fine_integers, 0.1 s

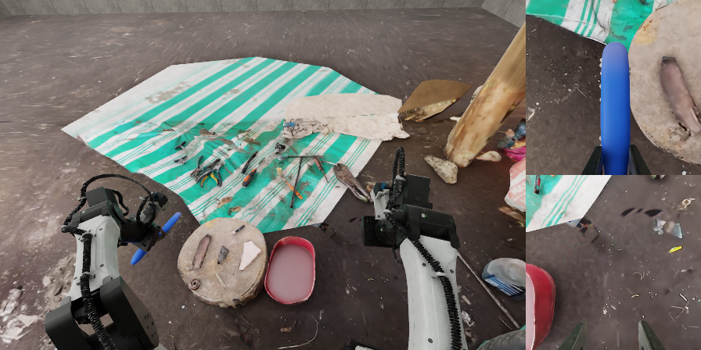R 264 -282 234, 46 -6 -89, -14 -99 -1, 40. L 353 302 168, 42 -26 -87, -56 -83 -2, 20. Camera -41 4 813, 68 -3 -73, -7 -100 -3
26393,-28189,23433,30201,-2098,7343,4021,35308,30183,16812,27842,-8639,7423,2018

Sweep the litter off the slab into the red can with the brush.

26404,-28191,23448,30199,-2097,7351,3992,32377,24805,17118,29772,-4664,7215,0
